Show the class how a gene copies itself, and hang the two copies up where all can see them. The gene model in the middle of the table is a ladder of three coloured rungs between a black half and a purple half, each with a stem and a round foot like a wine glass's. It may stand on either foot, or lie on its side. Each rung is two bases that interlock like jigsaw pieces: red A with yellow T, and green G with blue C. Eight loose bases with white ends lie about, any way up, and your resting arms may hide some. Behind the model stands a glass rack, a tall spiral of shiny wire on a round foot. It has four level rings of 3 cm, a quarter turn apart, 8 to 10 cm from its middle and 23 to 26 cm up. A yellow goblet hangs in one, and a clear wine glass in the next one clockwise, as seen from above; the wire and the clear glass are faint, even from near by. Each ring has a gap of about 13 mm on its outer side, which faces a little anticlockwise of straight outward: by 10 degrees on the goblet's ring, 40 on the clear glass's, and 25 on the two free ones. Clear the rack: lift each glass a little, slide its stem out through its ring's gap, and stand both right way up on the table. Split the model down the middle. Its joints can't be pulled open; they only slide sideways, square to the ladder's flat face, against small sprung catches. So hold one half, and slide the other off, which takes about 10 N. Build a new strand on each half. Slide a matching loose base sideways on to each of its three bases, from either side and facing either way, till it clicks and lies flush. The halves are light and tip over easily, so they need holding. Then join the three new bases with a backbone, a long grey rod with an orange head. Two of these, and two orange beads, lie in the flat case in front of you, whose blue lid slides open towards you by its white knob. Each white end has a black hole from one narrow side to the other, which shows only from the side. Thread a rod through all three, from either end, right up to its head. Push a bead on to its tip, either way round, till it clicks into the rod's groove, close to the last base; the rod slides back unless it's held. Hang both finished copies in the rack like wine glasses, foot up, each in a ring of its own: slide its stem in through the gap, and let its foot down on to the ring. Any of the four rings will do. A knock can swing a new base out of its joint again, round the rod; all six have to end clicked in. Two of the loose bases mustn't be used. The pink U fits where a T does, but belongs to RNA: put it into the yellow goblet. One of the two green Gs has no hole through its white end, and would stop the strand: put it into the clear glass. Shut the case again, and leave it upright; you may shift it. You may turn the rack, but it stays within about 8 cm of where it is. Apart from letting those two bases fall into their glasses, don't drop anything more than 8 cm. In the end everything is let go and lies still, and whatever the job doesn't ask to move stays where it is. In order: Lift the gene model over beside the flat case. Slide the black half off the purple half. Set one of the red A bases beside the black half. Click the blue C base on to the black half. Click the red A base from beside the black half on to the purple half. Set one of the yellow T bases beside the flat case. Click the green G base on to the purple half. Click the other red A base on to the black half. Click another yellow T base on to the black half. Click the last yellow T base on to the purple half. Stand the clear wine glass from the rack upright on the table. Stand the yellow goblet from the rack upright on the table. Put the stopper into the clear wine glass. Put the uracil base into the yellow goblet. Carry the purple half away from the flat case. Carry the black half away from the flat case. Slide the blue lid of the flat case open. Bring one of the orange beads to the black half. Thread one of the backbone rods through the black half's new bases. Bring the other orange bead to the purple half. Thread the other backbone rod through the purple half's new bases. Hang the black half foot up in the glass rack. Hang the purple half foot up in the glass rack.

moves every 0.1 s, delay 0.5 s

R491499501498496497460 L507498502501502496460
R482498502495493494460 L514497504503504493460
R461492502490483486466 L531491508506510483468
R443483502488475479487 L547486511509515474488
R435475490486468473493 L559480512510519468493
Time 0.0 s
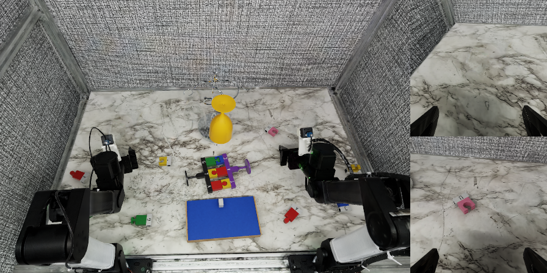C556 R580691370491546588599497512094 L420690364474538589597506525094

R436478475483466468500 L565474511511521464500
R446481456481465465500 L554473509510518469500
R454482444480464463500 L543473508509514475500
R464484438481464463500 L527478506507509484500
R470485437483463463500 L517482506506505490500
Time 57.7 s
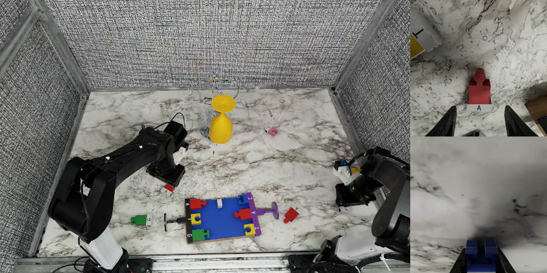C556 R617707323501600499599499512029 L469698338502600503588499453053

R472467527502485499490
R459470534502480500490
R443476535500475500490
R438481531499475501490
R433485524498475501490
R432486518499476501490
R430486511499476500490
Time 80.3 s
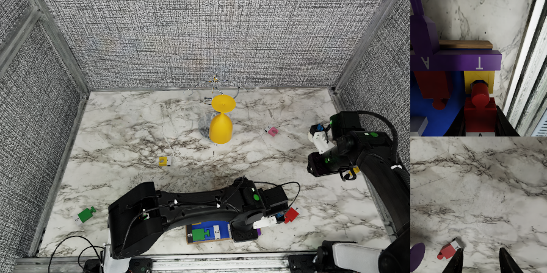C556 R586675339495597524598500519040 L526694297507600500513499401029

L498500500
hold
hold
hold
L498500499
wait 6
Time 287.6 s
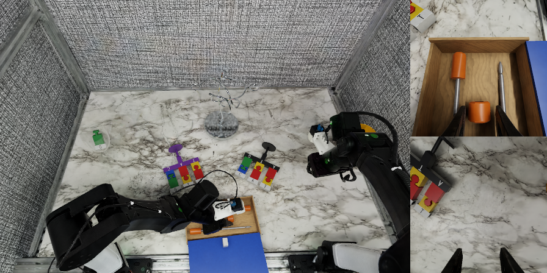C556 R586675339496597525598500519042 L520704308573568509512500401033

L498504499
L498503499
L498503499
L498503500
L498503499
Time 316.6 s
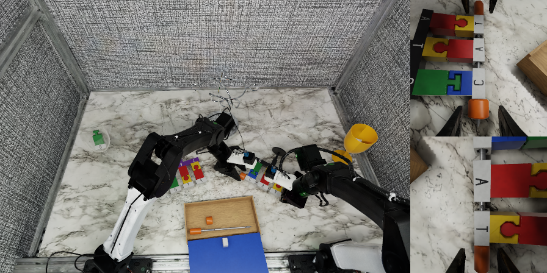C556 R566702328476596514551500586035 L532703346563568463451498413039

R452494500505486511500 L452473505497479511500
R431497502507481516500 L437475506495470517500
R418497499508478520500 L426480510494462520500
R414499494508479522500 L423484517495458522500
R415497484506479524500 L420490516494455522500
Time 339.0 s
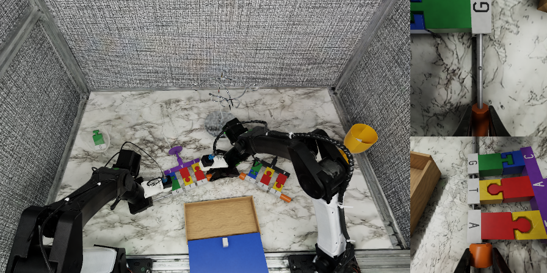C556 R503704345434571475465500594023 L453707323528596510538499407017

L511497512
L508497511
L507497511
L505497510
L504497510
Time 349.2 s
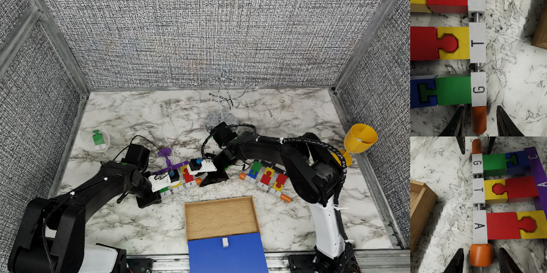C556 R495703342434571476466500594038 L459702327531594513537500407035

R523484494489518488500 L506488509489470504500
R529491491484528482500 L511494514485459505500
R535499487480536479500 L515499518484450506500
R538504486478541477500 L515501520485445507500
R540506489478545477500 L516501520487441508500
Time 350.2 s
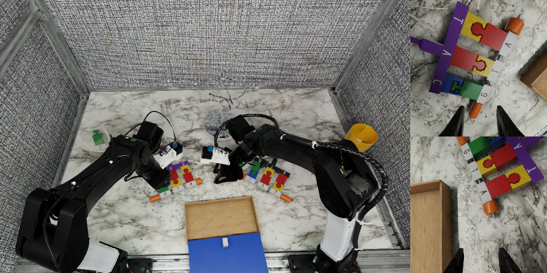C556 R509693339443581484504522597038 L467690336522597511576490436035

R546502510487552481500 L515507513500449508500
R546499509489552481500 L507507509501458507500
R547497508491552482500 L497506505501472507500
R548497507492553482500 L492505504500482506500
R549496506494553483500 L490505503500489506500
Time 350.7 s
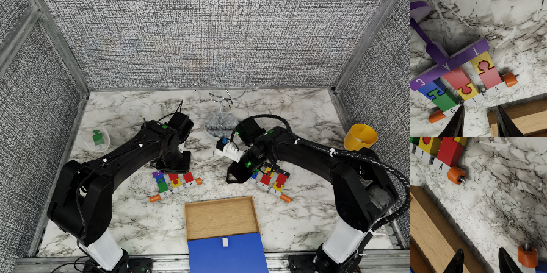C556 R524694341460592495567532567038 L481690345508599512600491504035

R550494505496553484500 L491505502500493506500
R549494504498552484500 L490505502500496506500
R548495503499550485500 L491506502500497507500
R540506502499540487500 L492505502500498506500
R532515501500530489500 L494503501501499504500
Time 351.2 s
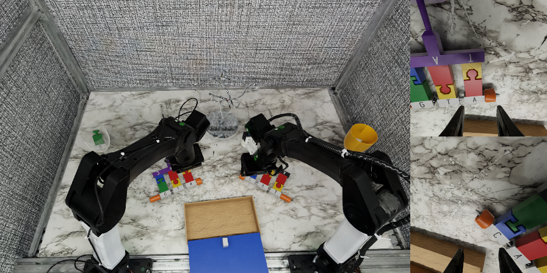C556 R538694344477597503596522517038 L485690347503599514594492534035

R522518501500518491500 L497501500
R515518503500510493500
R510512506501505495500
R508510505501503496500
R508508503500502495500
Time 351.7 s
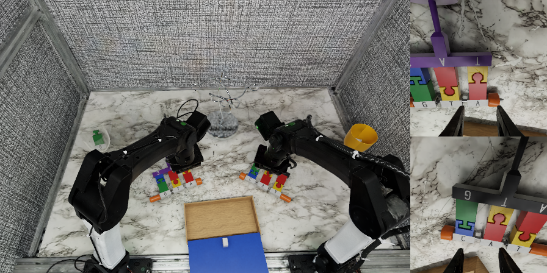C556 R552693346494599508591509460038 L483691348498599514592497538035

R508507502500501495500
R508506502500501495500
R508506502500501495500
R507506501499501496500
R505505500499500497500 L501498500
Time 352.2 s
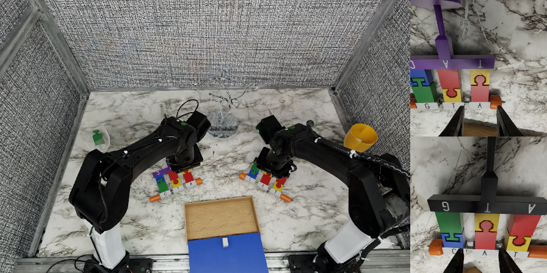C556 R555696346498600509587506450039 L483691348496599515592498539035

R503502500 L501498500
L501498500
L501498500
L501498500
L500498500
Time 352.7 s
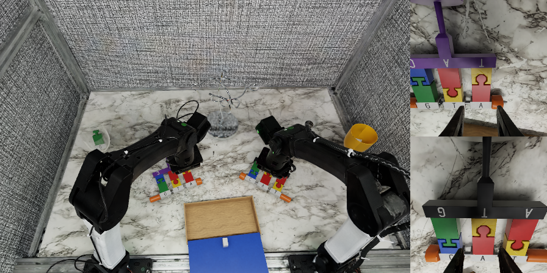C556 R556697346501600509586504450039 L483692347496599514592499539035

L500498500
hold
hold
hold
hold
R500505500500500500500
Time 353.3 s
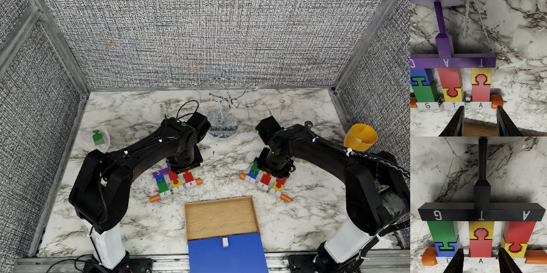C556 R557698347502600509586503449039 L483692347496599514592498539035

R500511500500500499500
R500511500
R500512502
R499510503
R499508504
R499508503
R499509503
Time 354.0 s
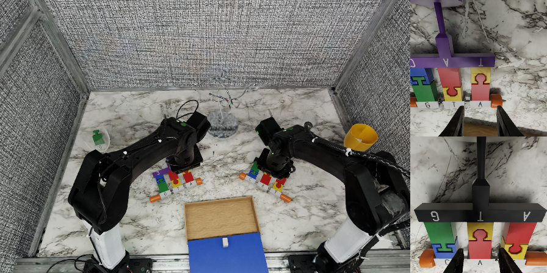C556 R557700346503600508586502449039 L483691347496599515592498539035

R500507503
R500507503
R500507503
R500506503
R500504502
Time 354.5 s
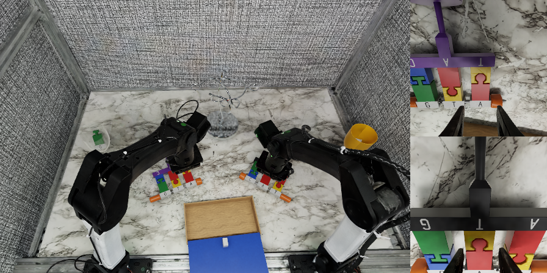C556 R557703346503600508586502449039 L483691347496599514592498538035

R500502502
R500501502
R501501502
R501501502
hold
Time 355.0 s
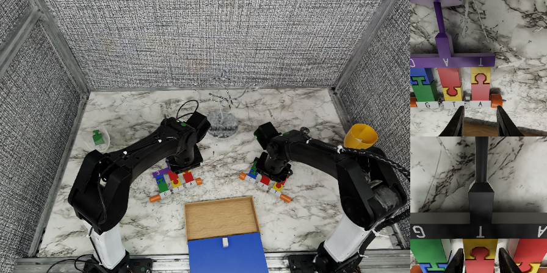C556 R557705346503600508586502449039 L483691347496599514592498538035

hold
hold
hold
hold
R500500499500500500461
R500500499500500500461
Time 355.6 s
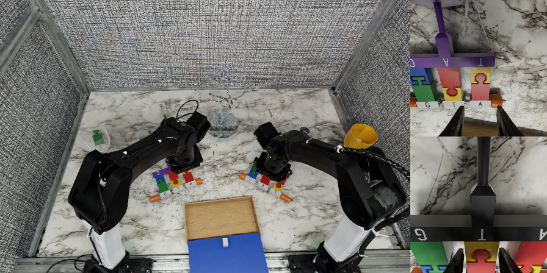C556 R557705347503600509586502449039 L483691347496599514592498538035

R500500499501500500470
R500500499500500500470
R500500499500500500470
R501500499
R502500498
R504498497
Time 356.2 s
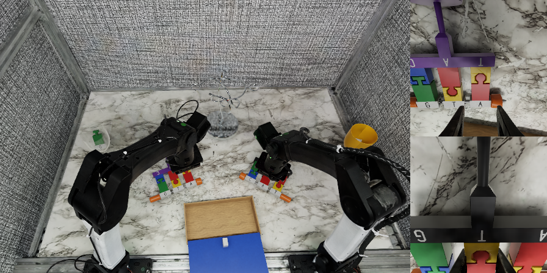C556 R557705347503600509586502449030 L483691347496599514592498538035

R506496496
R507489495
R508482495
R507471497500500500490
R505460499501500502490
R505447516504502511490
R506439532506504521490
R512433546509504532490
R515431551512503539490
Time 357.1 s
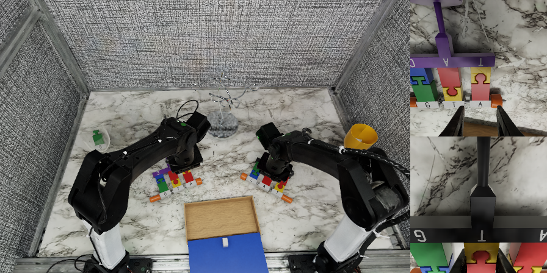C556 R559705346503600508586501449030 L483691347496599514592498538035

R518428548516499540490
R518426545520497539490
R519425539524494536490
R522424535527493533490
R518431537531490527490
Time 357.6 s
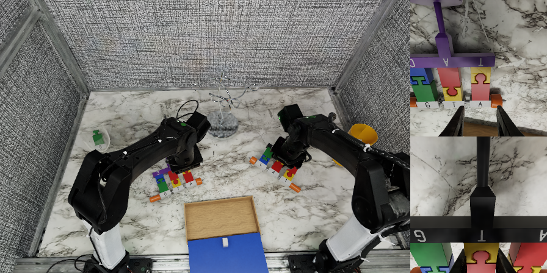C556 R567690355488599511579516441030 L483691347496599514592498538035

R514435543536487523490
R496452557543479515490
R483463570550474509490
R472470575557470504490
R468469576561468500490
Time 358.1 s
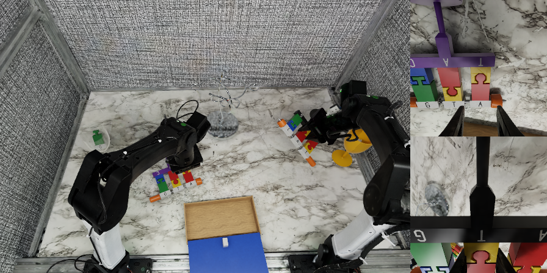C556 R587668372452580535558559444030 L483691347496599514592498538035

R463468566564467498490
R461467557566467497490
R459467544567466495490
R458467533567466494490
R456469520568466493490
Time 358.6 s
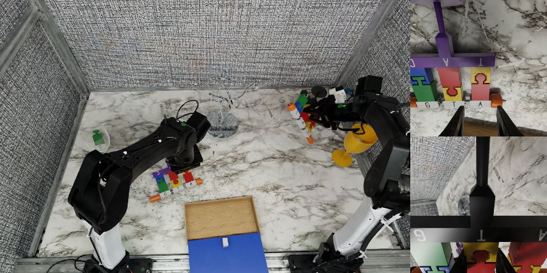C556 R587667393436557552559579485030 L483691347496599514592498538035

R455472509568466492490
R455477497567467492490
R457480488566468491490
R465480483557472492490
R472478481549477493490
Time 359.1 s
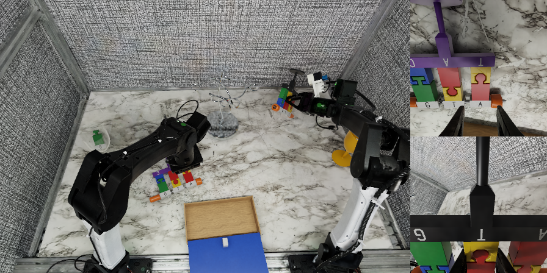C556 R575672411421528555557566548030 L483691347496599514592498538035

R482474485537484495490
R489473488527489496490
R492476491519492497490
R493480493514493498490
R494482494512494498490
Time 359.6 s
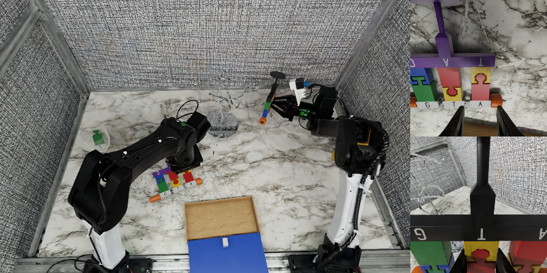C556 R563677411409508541541528587030 L483691347496599514592498538035

R494483495510494498490
R495485497509496498490
R496486499507497499490
R498487501505499499490
R500489502504500500490
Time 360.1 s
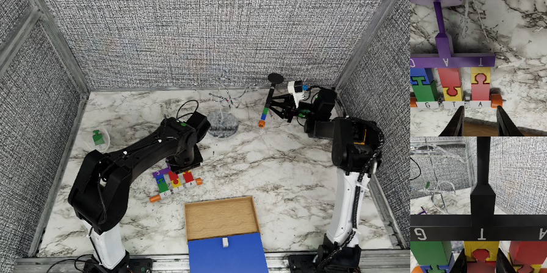C556 R560674408406503534534509594030 L483691347496599514592498538035

R501493501
R501495501
R501497501
R501498501
R501498501
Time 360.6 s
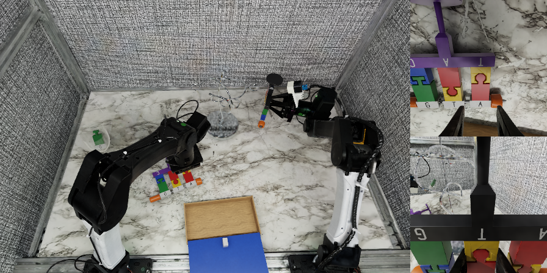C556 R559672407404502529529501596030 L483691347496599514592498538035

R501498501
R501498501
R501498501
R501498501
R501498501
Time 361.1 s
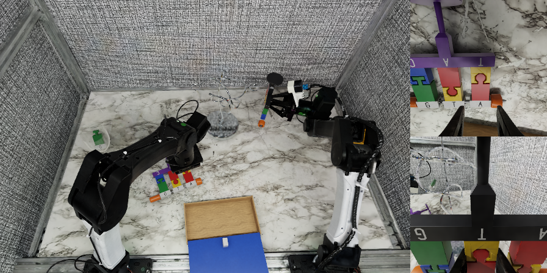C556 R559671407404501529529500596030 L483691347496599514592498538035

R500498501
R501498501
R500498501
hold
hold
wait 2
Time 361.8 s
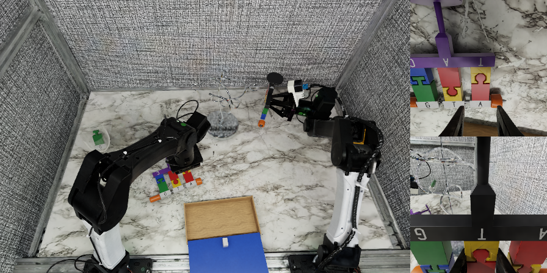C556 R559671407404501530530501596030 L483691347496599514592498538035

R497498498
R494498497500500499490
R488499495
R483502493499499498490
R484508493497499498490
R486513493496499498490
R490515494495500499490
R491515493495501499490
R490514493495500499490
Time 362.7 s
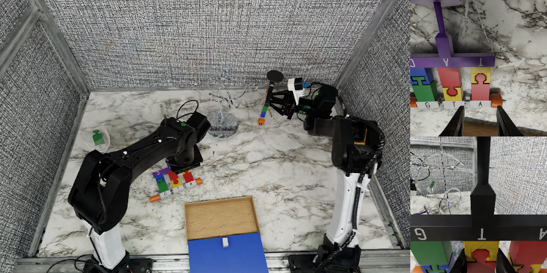C556 R557667407405501530530497595030 L483691347496599514592498538035

R489511492496500499490
R488509493497499499490
R491510493497499499490
R494511494497499499490
R496512494497499499490
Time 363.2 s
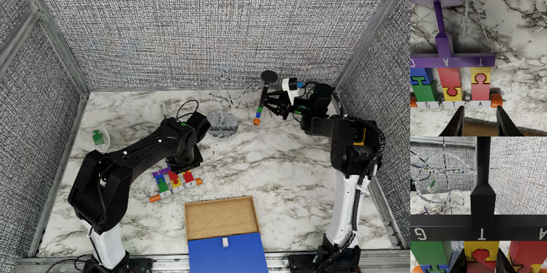C556 R553667406405503530530498595030 L483691347496599514592498538035

R497512494497499499490
R497511494497499500490
R497510494497499500490
R497509495497498500490
R498505497
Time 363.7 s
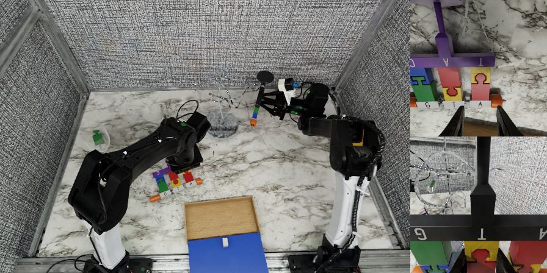C556 R550667405405503531531498595030 L483691347496599514592498538035

R499502498
R500502499
hold
hold
hold
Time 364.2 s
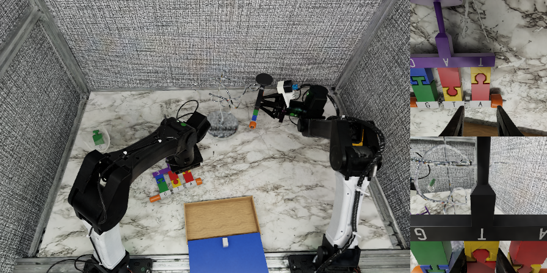C556 R550669404405505531531500595030 L483691347496599514592498538035

hold
R498501498
R496501497
R493502496
R491502496
R492500496
R492497498
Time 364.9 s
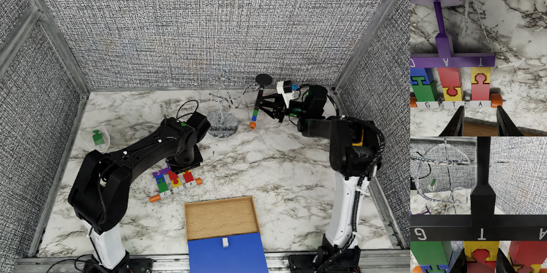C556 R550669404405505530530500595030 L483691347496599514592498538035

R493496499502502500490
R494494499503502500490
R493492499503502500490
R493492499504502500490
R494491500504503500490
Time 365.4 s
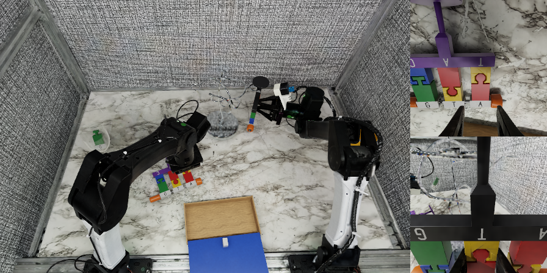C556 R547672402404505528528503596030 L483691347496599514592498538035

R493493499504502500490
R493494500503502500490
R495497501503502500490
R498500501503503500490
R500501502503503500490
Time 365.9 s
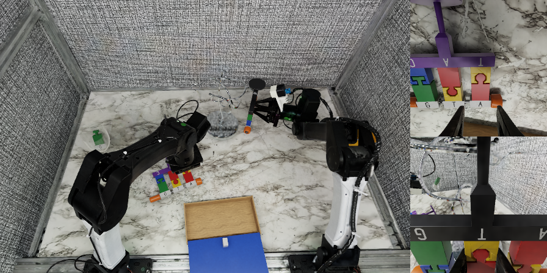C556 R544672401404506528528503596030 L483691347496599514592498538035

R501503502503502500490
R501503503503502500490
R501503503503502500490
R501504503
R501504503
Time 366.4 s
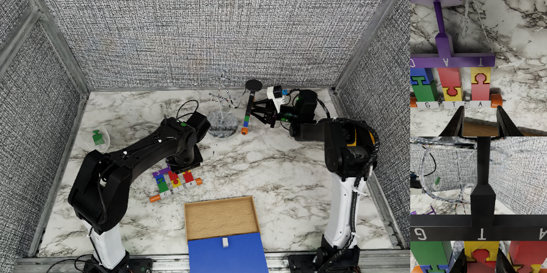C556 R542673400404506528528503596030 L483691347496599514592498538035

R501505503
R501505503
R501505503
R501506502
R500506502
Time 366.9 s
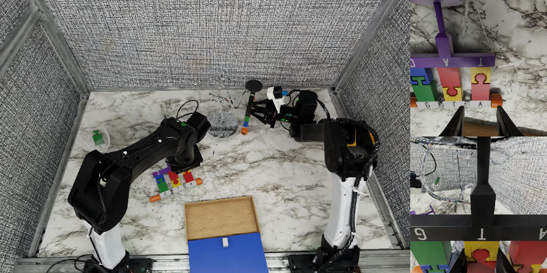C556 R542673400404505528528501596030 L483691347496599514592498538035

R500507501
R500507501
R500506500
R500505500
R500502500
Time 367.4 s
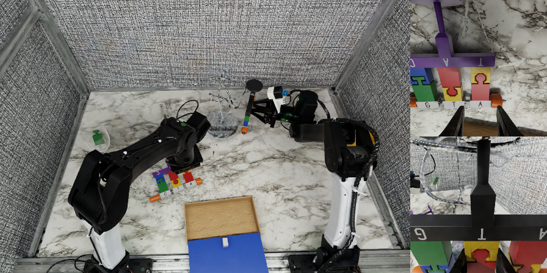C556 R542672400405505529529499596030 L483691347496599514592498538035

hold
hold
hold
R500500500499500501514 L500500500499499500507
R500500500499500501513 L500500500499499500507
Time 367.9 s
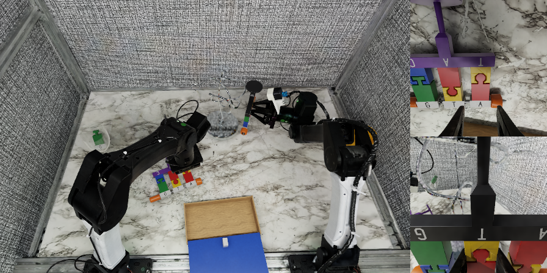C556 R542674400405505530530499595030 L483691347496599514592498538035

R500500500499500500512
R500503500
R500504500
R500504500
R501503499 L502503501
R503502499 L501506501
R509501497 L501514502
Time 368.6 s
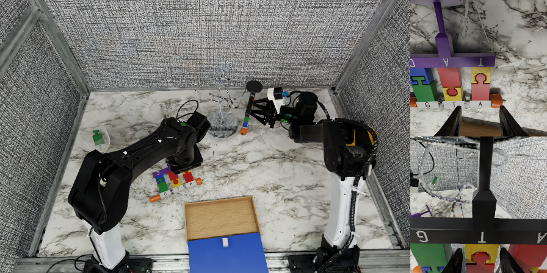C556 R542673400405504530530498595041 L483691347496599514592498538042

R515499495 L501520503
R522499492 L500522502
R528498489 L499521501
R532494488 L499514501
R532489486504498500500 L499508501
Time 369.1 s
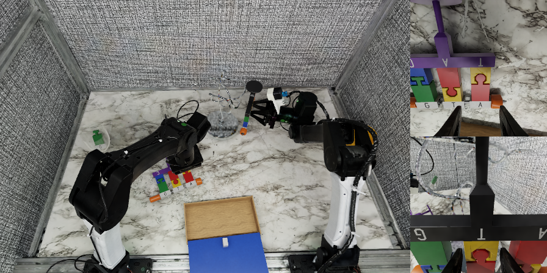C556 R542674400405505530530501595041 L483692347496599514592498538042

R527486478501498500500 L499506501
R523485470498498500500 L498505500
R514486452491497499500 L498505499
R508488438485497499500 L497505498
R502493425479497500500 L497505498
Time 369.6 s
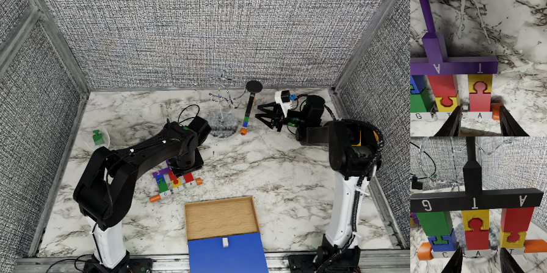C556 R552677399405506532532504595041 L483698348496599514592498538042

R498499419476497501500 L498504499
R487508425471497500500
R476513433467496499500
R458517448461496494500
R442521457456495489500
